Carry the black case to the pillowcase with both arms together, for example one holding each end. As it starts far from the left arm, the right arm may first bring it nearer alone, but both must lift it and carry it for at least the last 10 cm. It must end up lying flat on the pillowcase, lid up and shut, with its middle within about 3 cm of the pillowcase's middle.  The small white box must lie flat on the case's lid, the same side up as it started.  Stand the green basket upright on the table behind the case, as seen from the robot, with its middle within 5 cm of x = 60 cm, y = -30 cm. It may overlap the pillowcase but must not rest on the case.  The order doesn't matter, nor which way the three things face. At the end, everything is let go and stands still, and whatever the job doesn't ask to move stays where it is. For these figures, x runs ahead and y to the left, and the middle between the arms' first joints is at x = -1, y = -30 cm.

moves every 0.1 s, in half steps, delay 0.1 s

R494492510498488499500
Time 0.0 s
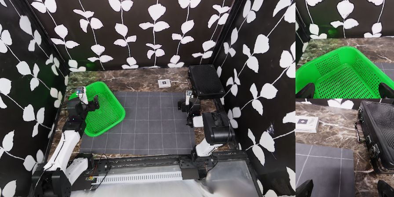C558 R566730394504549587599488502093 L412691376495537593600501505093

R487482523496478500500
R472464549492452499500
R454446574490430498500
R436458589487412499500
R422492584479402498500
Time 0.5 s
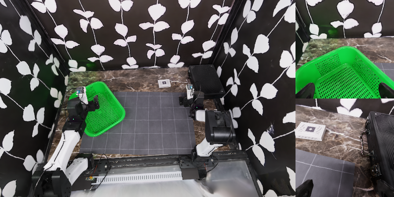C558 R565722404488549586597487521093 L412691376495537593600501505093

R412536573470396499500
R411550564468396498500
R411548562470396501500
R414544557471396502500
R423540539473406504500
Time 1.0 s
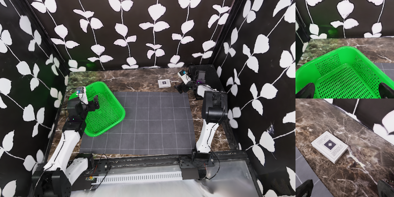C558 R553724429447559561569488571093 L412691376495537593600501505093

R430542516471414504500
R440538483470434505500
R447532464471448508500
R458526443470466510500
R469516447475478510500
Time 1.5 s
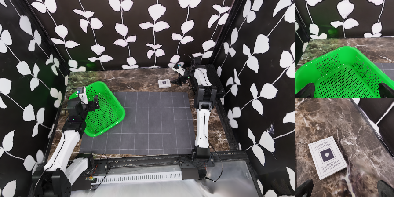C558 R547728442430564532534490593093 L412691376495537593600501505093

R476512452479488509500
R479506466486492509500
R480506475488494508500
R481504478490494509500
R483502483491494507500
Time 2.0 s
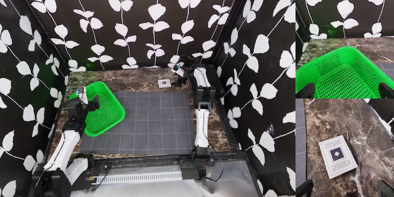C558 R545729438428565525530496595093 L412691376495537593600501505093

R487502489493496506500
R493504495
R499504497
hold
R503504503
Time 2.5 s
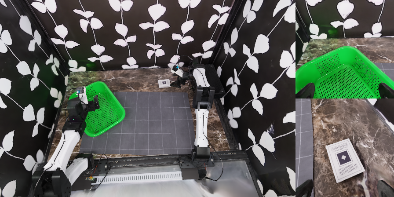C558 R543729436425563521527501596093 L412691376495537593600501505093

R501504503
R501502503
hold
R501498503
R501496503
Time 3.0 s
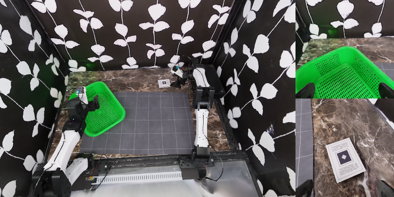C558 R543730436425563520527501596093 L412691376495537593600501505093

R501498503
R501498503
R501498503
hold
R490506503500500496500
R481512504497500490500
R457530507496500481500
R437546512493500474500
R437558512492502476500
R450562513493504480500
R475556510492506486500
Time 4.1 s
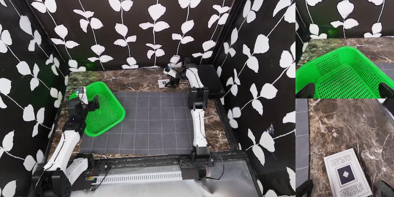C558 R531734437430569517524500597093 L412691376495537593600501505093

R490544515495508490500
R502532516498508493500
R503522514500506494500
R505512510500506494500
R503512508500504496500
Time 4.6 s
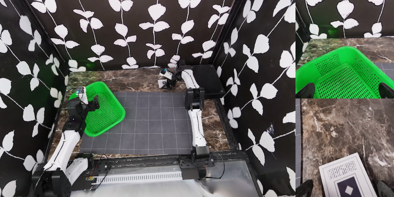C558 R528740438433572516525502597093 L412691376495537593600501505093

R504510506
R502510505
R503510503
R503510503
R503510503
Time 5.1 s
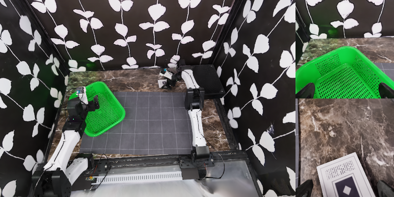C558 R528741438433573517526501596093 L412691376495537593600501505093

R501508503
R500504500
hold
hold
hold
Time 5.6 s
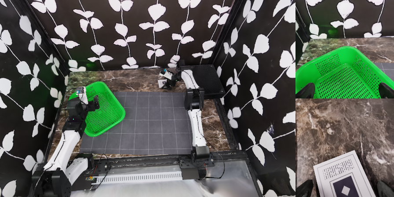C558 R528742439435574517527501596093 L412691376495537593600501505093

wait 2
R500498500500500500460
R500498500500500500460
R501500496498500499460
R501500496498500499460
R501500496498500499460
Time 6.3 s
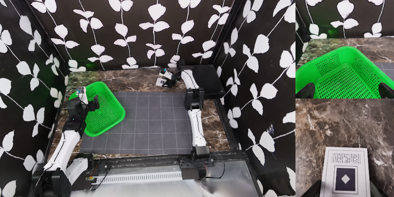C558 R528742439434573519527500596064 L412691376495537593600501505093

R501500496498500499460
R501500496
R501500496
R501500496
R501500496
R501500496
R501500496
R501500496
R501500496
R501500496
R501500496
R501500496
R501500496
R501502496
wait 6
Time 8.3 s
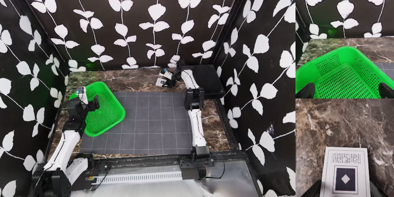C558 R528742439435573518527500596064 L412691376495537593600501505093

R500478500502504501490
R500456500502508501490
R502402505507518503490
R502350518516528504490
R536320529526544506490
R569302544534556507490
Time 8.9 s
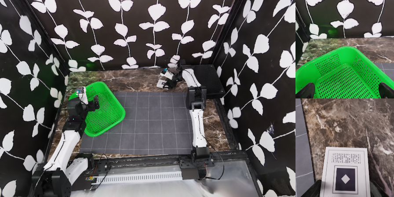C558 R530736433438577516536509593064 L412691376495537593600501505093

R618346550534566507490
R658398562530572505490
R684450561525576503490
R685470559522576500490
R676464555524572499490
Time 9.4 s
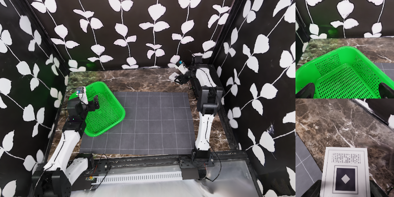C558 R555721431452578540571507570064 L412691376495537593600501505093

R673442558529570496490
R676426560534568496490
R679424559533570493490
R675436553531566493490
R670454549527564491490
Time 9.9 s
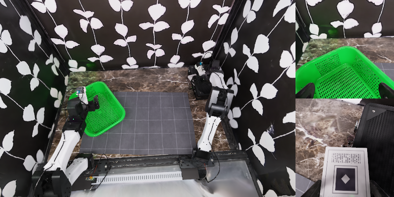C558 R588724432476581554595506532064 L412691376495537593600501505093

R620472549527544491490
R577492551527528491490
R542504553526514493490
R521514551526506495490
R517510550524502494490
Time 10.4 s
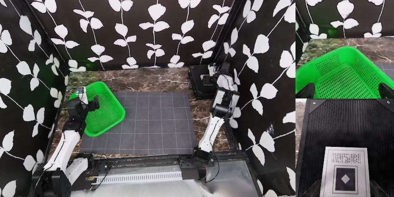C558 R606725432493580560600503508064 L412691376495537593600501505093

R515510544521502495490
R513508539517502496490
R512508537514502497490
R510508534514500497490
R510506534512500496490
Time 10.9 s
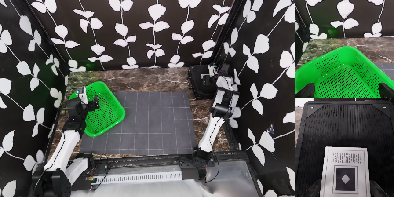C558 R607725434494578563600502508064 L412691376495537593600501505093

R510506534512500496490
R511506532511500498490
R510504530511500498490
R507502522509500499490
R504502517506500500490
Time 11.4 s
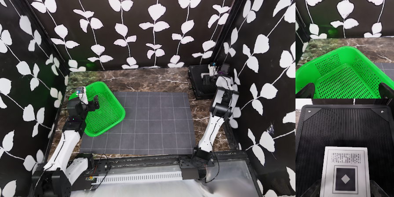C558 R608726436495576565600500508064 L412691376495537593600501505093

R502500511
R503500510
R502500507
R502500507
R502500507503500499518
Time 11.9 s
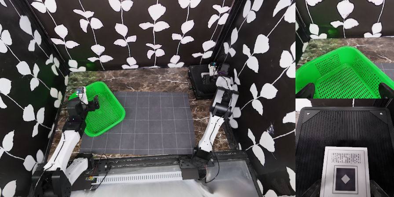C558 R608726437495575566600500507064 L412691376495537593600501505093

R502500507503500499518
R500500506503500499517
R500488504
R499488502
R499488502
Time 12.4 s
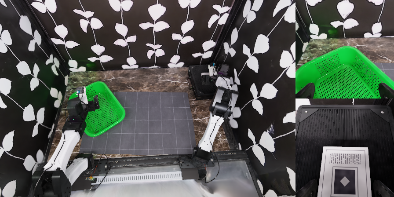C558 R608728438495575566600500507081 L412691376495537593600501505093

R499468497
R500448494
R485408479497488492500
R470368467491478484500
R438374461483454466500
R411394459476434450500
R390440451466420439500
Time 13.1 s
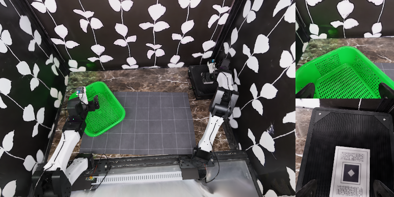C558 R604718436494580560598494518081 L412691376495537593600501505093

R386480441456416436500
R397502434453416434500
R409516435449416433500
R424528436447418432500
R430530436445418431500
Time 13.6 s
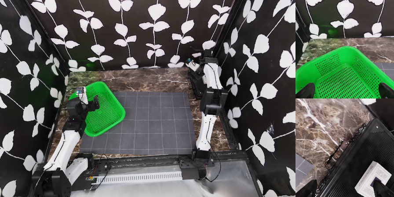C558 R580712431499592540568471567081 L412691376495537593600501505093

R455538440445418431500
R478542446448418430500
R510550452452426436500
R532550461456432442500
R539532472465448457500
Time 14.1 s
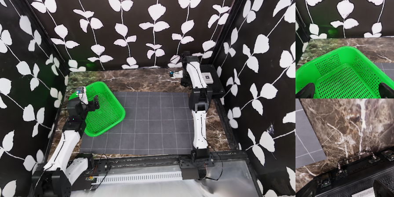C558 R568722426521596519516478596081 L412691376495537593600501505093

R533518481474460466500
R525504484483474478500
R518492486489484485500
R512488485493490491500
R510490487492494493500
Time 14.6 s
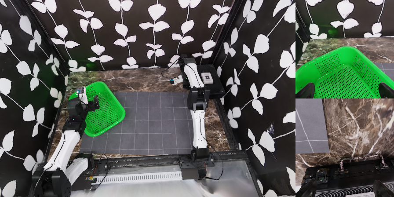C558 R572727425533594514495487599081 L412691376495537593600501505093

R508490486493494495500
R508490486493496495500
R507492488495496496500
R504492489
R503492493
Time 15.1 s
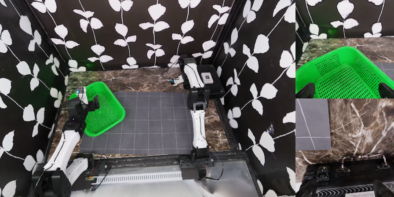C558 R573726424534593512493489599081 L412691376495537593600501505093

R502492494
R501490496
R501490498
R500488500
R499486502
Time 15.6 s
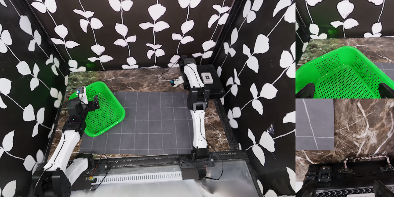C558 R573727423535593510492492599081 L412691376495537593600501505093

R499486502
R499488502
R499496502
hold
R499506502
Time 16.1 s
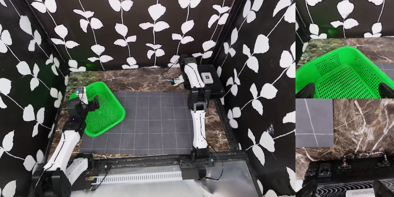C558 R573725423535593512492490599081 L412691376495537593600501505093

R499506502
R499506502
R499506502
R499504502
R499504502
R499504502
R506514502499502502460
R511524504499502502460
R522544509499504502469
R529562509497504501489
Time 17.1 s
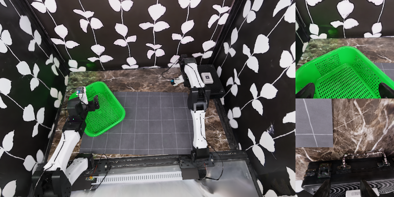C558 R573726423535593512492490599040 L412691376495537593600501505093

R532568510500504500495
R530568512
R521562512
R515546517
R511536515
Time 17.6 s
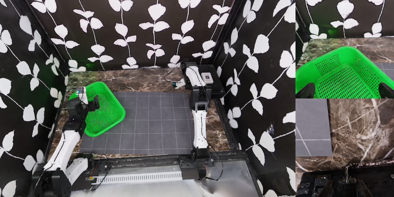C558 R578735424535593511495490599032 L412691376495537593600501505093

R510536508
R510534502
R509532499
R507530498493500502500
R506528496493500502500
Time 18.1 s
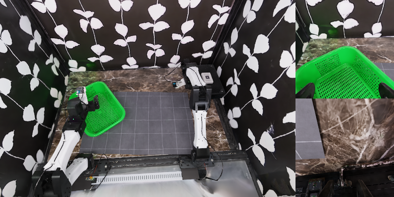C558 R578736425535593514494488599032 L412691376495537593600501505093

R506528496493500502500
R506524496
R505518498
R503512499
hold
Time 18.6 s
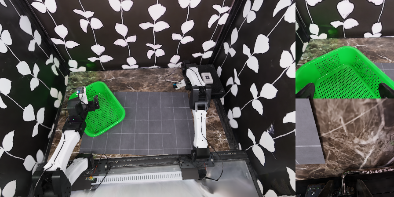C558 R580739425535593511495490599032 L412691376495537593600501505093

R497496501
R497494501
hold
hold
hold
R500498500503500499468
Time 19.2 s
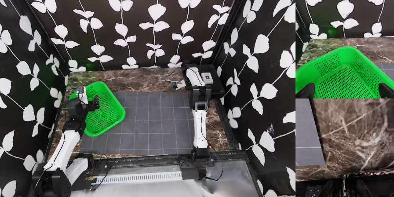C558 R580740425535593510494491599032 L412691376495537593600501505093

R497498501503500499468
R500498500502500501488
R499500502502500501492
R500500500502500501492
R499500502503500499492
hold
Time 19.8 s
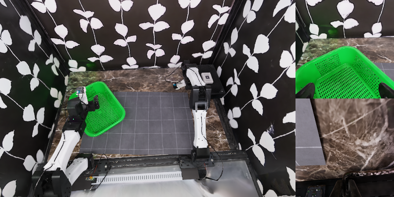C558 R580740425535593511494491599008 L412691376495537593600501505093

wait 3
R500492500500500504492
R500482500499500508492
R498462499500500517492
R497442501498500527492
R472434494498500527492
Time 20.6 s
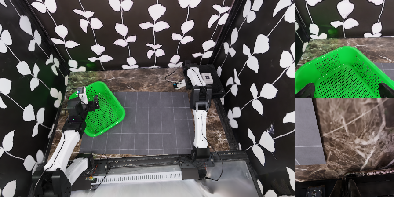C558 R580739425531595511495491599009 L412691376495537593600501505093

R448438484499500523492
R421460467499500514492
R391464454498500510492
R375460430499500508492
R374448417501500509492
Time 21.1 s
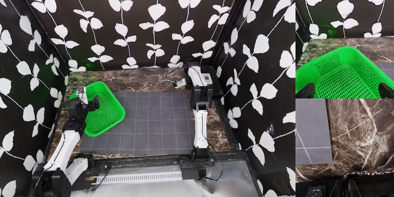C558 R574737421523597508498492600009 L412691376495537593600501505093

R392442407505500508492
R417436405510504506492
R437438407511506504492
R449438411514510501492
R452442415514512501492
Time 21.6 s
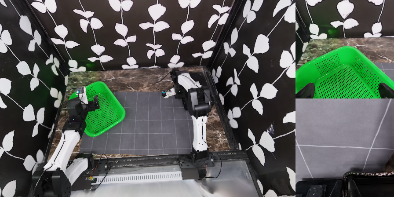C558 R554737400520598504495497600008 L412691376495537593600501505093

R450446414514512501492
R448448413514512501492
R449450411514512501492
R449454411514514501492
R450456412514514501492
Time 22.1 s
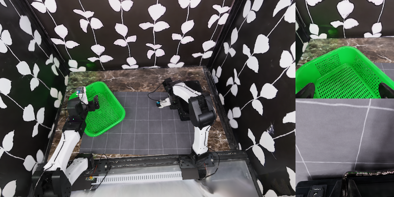C558 R544735378519598505495496600008 L412691376495537593600501505093

R450458412513514501492
R451460410513516501492
R461474434513516494492
R471488452511516487492
R486502482512514481492
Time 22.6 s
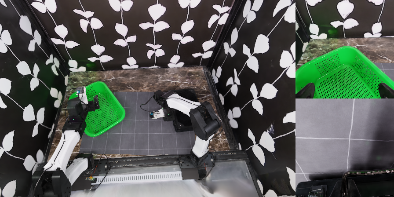C558 R533734359520598506496494600008 L412691376495537593600501505093

R497512497509512478492
R502516505507510477492
R503514508507510477492
R506502507507510481492
R508498507507508483492
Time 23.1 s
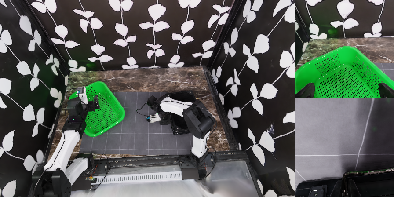C558 R531738357530595508497492600008 L412691376495537593600501505093

R506498507504508489492
R506496507504508491492
R506496507504508491492
R506496507503508493492
R506496507503508493492
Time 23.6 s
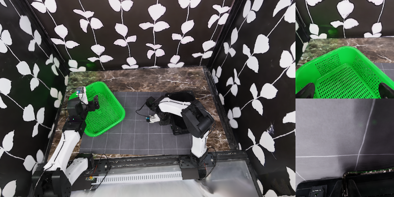C558 R531739357533594509497491600008 L412691376495537593600501505093

R506496507502508494492
R504496506503506497492
R503496503
R504496501
R504496501
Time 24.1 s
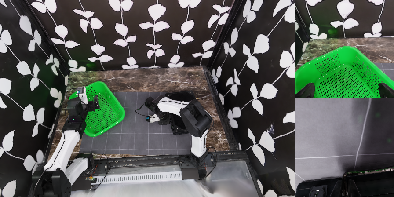C558 R531739358535593509500491600008 L412691376495537593600501505093

R504496501
R504496501
R504498501
R504498501
R504498501
R502498501
R504498501
R504498501
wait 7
R502498501501498498540 L500500500500500500460
R502498501501498498540 L500500500500500500460
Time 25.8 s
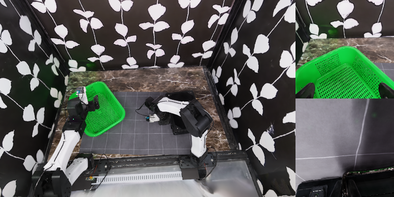C558 R531739358536593510501490599014 L412691376495537593600501505084

R499500497497498501530 L500500500500500500475
R487502489493498506500
R485504488493498508500
R485504488493498508500
R487504490493498506500
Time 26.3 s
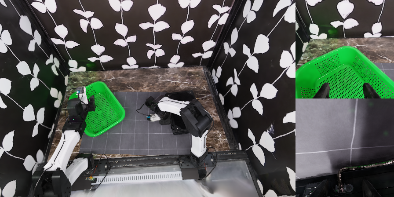C558 R533738359538592511501488599049 L412691376495537593600501505050

R490504494496498505500
R489480496
R486458497
R479408498
R470368499
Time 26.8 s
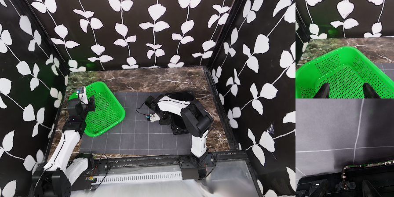C558 R531735358536593509501490599049 L412691376495537593600501505050

R499354508497518514500
R534358511491536524500
R583404519483558538500
R606442531480572550500
R607472535479574560500
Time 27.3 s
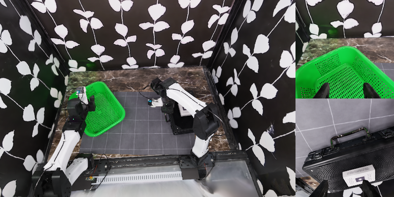C558 R535709365520598505522490597049 L412691376495537593600501505050

R590480544484572569500
R575480551488570575500 L517510507491492501500
R568478557494570577500 L535520516482482502500
R564484557493570579500 L571540532462460504500
R562496556490570580500 L586548544450438508500
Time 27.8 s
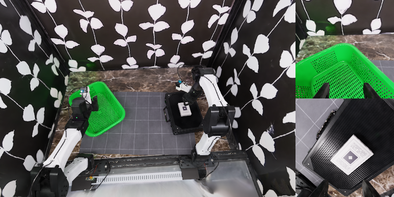C558 R560704373479598498570516569049 L419694378494543590600501506050

R559504553490570580500 L590556546442420512500
R557502552492574581500 L572568535438406517500
R558512550495576580500 L547566516441408520500
R560522551495578580500 L533562498444416521500
R543556545496562565500 L505544472455436523500
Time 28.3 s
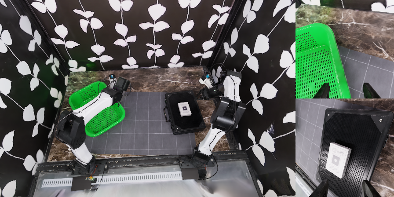C558 R577705380441579514579554528049 L447706395466572561592511538050

R527586541498544551500 L488528459463452522500
R509592533501524530500 L472512451474470522500
R503584531506514517500 L469500458484482519500
R504562527507508509500 L472498468489490517500
R503548525509506505500 L479496477492496516500
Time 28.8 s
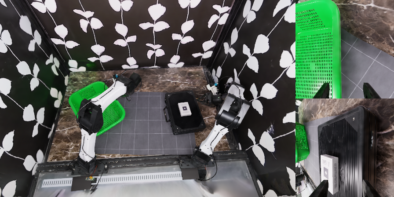C558 R581719383428565526568573507049 L449711393452579539580521556050

R503532520507504505500 L484496485494498515500
R501524513504504506500 L485494488495498513500
R502518511502502507500 L488496491498500512500
R498518510500502506500 L492500493496500509500
R499518508500502506500 L495502496498500506500
